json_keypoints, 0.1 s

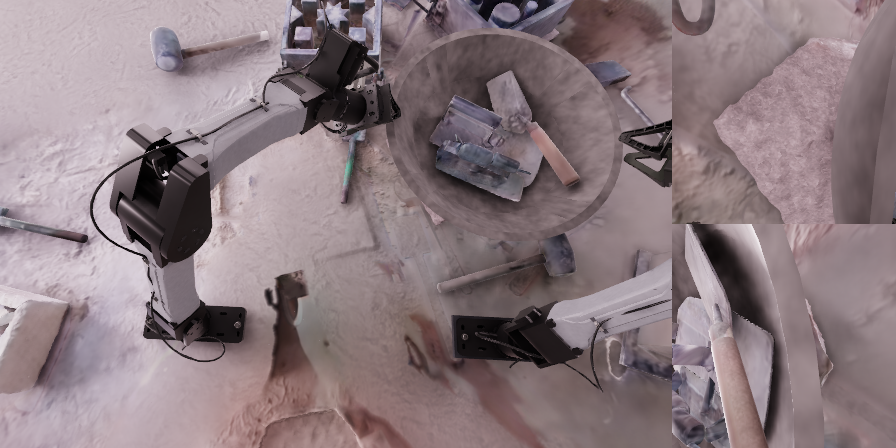R 347 -497 183, 51 59 -63, -14 -67 -73, 76. L 414 -43 153, 30 -61 -73, -7 -78 62, 76. Camera 19 12 762, 27 3 -96, 5 -100 -2
{"right": {"points": [286.1, -567.9, 258.1, 353.7, -465.5, 217.6, 340.5, -529.2, 147.5]}, "left": {"points": [378.5, 29.7, 241.0, 411.3, -80.7, 182.7, 417.6, -6.1, 123.3]}}

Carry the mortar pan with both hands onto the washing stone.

{"right": {"points": [273.6, -588.3, 286.3, 342.0, -486.5, 245.7, 332.1, -552.5, 176.8]}, "left": {"points": [367.0, 55.2, 291.5, 402.4, -57.2, 238.6, 411.7, 15.6, 176.9]}}
